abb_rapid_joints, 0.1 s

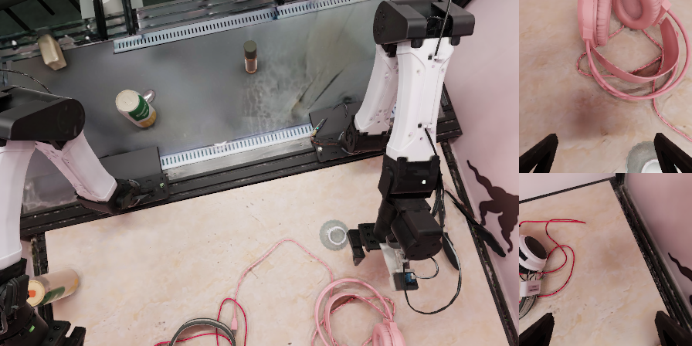R joints -27 66 49 -29 -11 -5, 310 -426 184, 70 -14 -70, -27 -96 -7, 93. L joints -9 62 32 -18 0 1, 294 253 105, 66 -10 -74, -18 -98 -3, 93. Camera 147 13 761, -16 4 -99, 23 97 0
T_ROB_R: MoveAbsJ [-26.8,65.7,49.5,-29.3,-10.8,-4.7], vmax, fine, tool0;
T_ROB_R: g_MoveTo 92.8;
T_ROB_L: MoveAbsJ [-9.4,61.8,31.7,-18.0,-0.3,0.5], vmax, fine, tool0;
T_ROB_L: g_MoveTo 92.8;

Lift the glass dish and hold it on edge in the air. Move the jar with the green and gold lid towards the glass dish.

T_ROB_R: MoveAbsJ [-33.6,69.5,58.7,-46.8,-13.9,-13.5], vmax, fine, tool0;
T_ROB_L: MoveAbsJ [-13.6,62.1,35.3,-28.7,-0.3,1.5], vmax, fine, tool0;
